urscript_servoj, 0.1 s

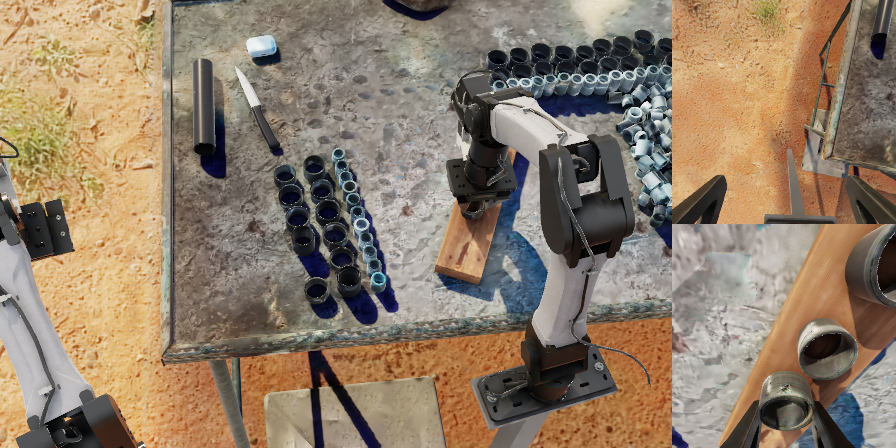R joints 0 100 69 -58 0 9, 310 -308 52, 0 1 -100, -15 -99 -1, 37. L joints 13 78 98 -83 6 10, 281 362 295, 46 1 -89, 3 -100 0, 92. Camera -361 130 1255, 50 -15 -86, -28 -96 0
servoj([-0.0054, 1.7502, 1.2103, -1.0154, 0.0074, 0.1499]) # right
rq_move(152) # right
servoj([0.2294, 1.3539, 1.7169, -1.4528, 0.1041, 0.1788]) # left
rq_move(0) # left

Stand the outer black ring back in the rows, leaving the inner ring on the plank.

servoj([-0.0038, 1.6987, 1.2046, -1.0326, 0.0072, 0.1517]) # right
rq_move(173) # right
